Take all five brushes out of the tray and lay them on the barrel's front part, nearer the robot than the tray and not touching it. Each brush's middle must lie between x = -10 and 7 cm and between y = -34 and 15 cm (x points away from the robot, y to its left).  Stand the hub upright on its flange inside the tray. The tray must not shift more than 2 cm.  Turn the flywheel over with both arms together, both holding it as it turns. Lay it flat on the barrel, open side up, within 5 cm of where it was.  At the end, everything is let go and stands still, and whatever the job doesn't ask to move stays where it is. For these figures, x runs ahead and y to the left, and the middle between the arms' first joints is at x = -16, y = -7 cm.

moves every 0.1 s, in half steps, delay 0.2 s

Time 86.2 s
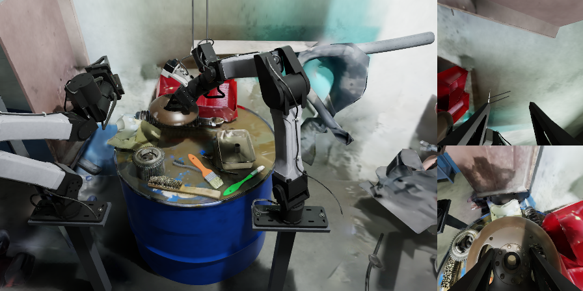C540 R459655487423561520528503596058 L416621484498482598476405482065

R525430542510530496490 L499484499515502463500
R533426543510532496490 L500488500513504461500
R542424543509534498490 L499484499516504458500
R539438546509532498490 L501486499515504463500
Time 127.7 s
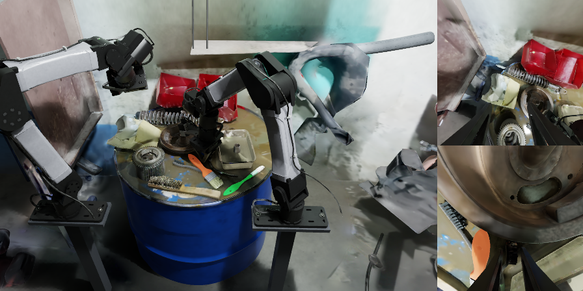C540 R486697465491599507560500580030 L429639483488570571597492524059

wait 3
R500470500507500507500
R500440500514500512500
R503402500524500521505
R512384495528502526505
R533388489528506526507
R546398488526508523505
R566412489524514521507
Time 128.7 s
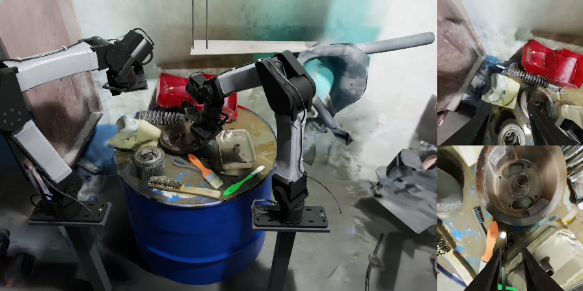C540 R485680466478595522561496579036 L429639483488570571597492524059

R574420493524518521505
R581430492525520518506
R581436494525522518500
R585444496525524518505
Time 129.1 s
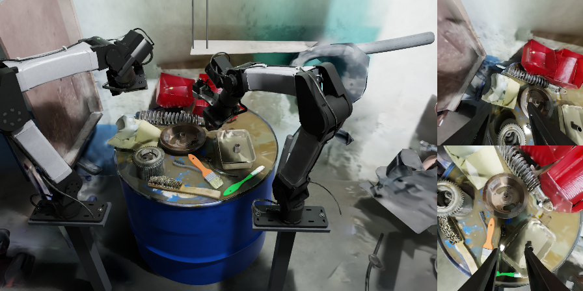C540 R495662466468586539567492573044 L429639483488570571597492524059

R587452498525526515500
R557476497515518511500
R524498497507508505500
R503518500
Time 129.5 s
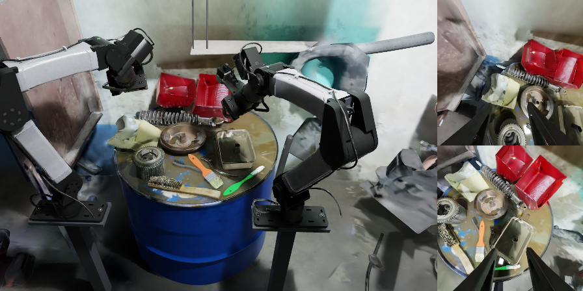C540 R508649466466574557578489561049 L429639483488570571597492524059

R500526500
R501522501
R500520503
R498514504
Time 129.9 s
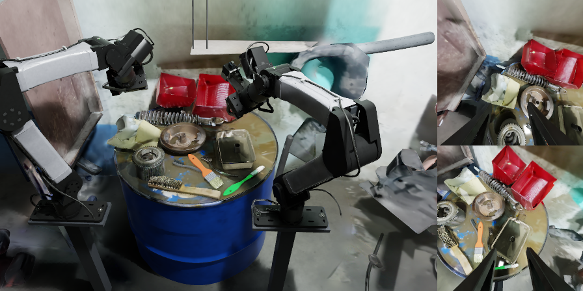C540 R510648465466573559579488560049 L429639483488570571597492524059

R498504507
R497500508
R497496508
R497496508
